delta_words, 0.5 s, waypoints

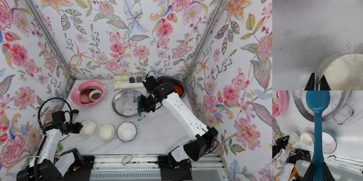R 23 612 365, -48 87 10, 85 49 -21, 19. L -392 797 334, 18 87 46, 98 -13 -14, 10. Camera 872, 0 77 64, 100 0 0

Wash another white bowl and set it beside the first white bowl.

R right 0 tipaway 0 close 19 L right 9 down 29 near 18 tipnear 4 cw 1 tipright 2 close 10
